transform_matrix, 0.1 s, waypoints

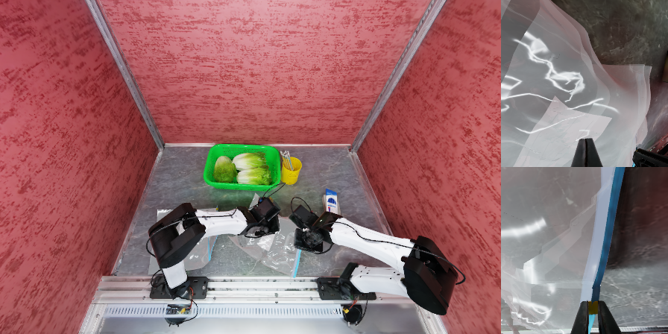R 143 -160 55, 6 9 -99, -21 -97 -10, 10. L 214 -56 56, 20 -51 -84, 1 -85 52, 0. Camera -120 49 882, 63 0 -78, 0 -100 1
right matrix: 0.976 -0.206 0.064 0.143 -0.211 -0.974 0.085 -0.160 0.045 -0.097 -0.994 0.055; gripper: 0.010
left matrix: 0.981 0.010 0.196 0.214 0.111 -0.854 -0.508 -0.056 0.162 0.520 -0.839 0.056; gripper: 0.000

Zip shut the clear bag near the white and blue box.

right matrix: 0.978 -0.193 0.075 0.147 -0.201 -0.972 0.122 -0.152 0.049 -0.135 -0.990 0.059; gripper: 0.000
left matrix: 0.991 0.021 0.135 0.199 0.081 -0.887 -0.454 -0.044 0.110 0.461 -0.881 0.032
